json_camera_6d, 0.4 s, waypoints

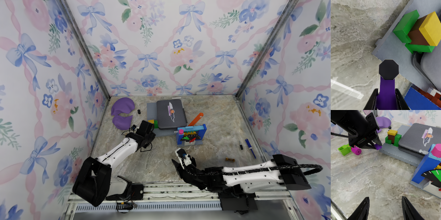R 63 259 732, -52 -28 80, 81 -47 36, 48. L -96 177 884, 17 13 98, 61 -80 0, 23. Camera 900, 0 -62 -78
{"right": {"position": [0.063, 0.259, 0.732], "rotation": [-0.274, -0.839, -0.470, 0.806, -0.467, 0.364], "gripper": 0.048}, "left": {"position": [-0.096, 0.177, 0.884], "rotation": [-0.777, -0.592, 0.215, 0.606, -0.796, -0.002], "gripper": 0.023}}

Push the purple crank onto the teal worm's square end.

{"right": {"position": [0.081, 0.266, 0.741], "rotation": [-0.313, -0.849, -0.427, 0.808, -0.474, 0.350], "gripper": 0.049}, "left": {"position": [-0.026, 0.144, 0.859], "rotation": [-0.831, -0.259, 0.492, 0.102, -0.941, -0.324], "gripper": 0.011}}
